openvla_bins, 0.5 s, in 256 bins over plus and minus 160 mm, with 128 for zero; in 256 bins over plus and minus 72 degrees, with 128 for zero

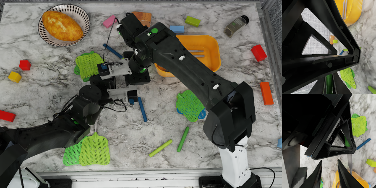R -44 -47 778, -37 38 85, -23 -92 31, 36. L -91 -72 788, 34 -74 58, 4 62 78, 12. Camera 850, 2 -36 -93

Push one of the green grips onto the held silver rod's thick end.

127 129 127 128 128 128 100 128 128 128 128 128 128 0
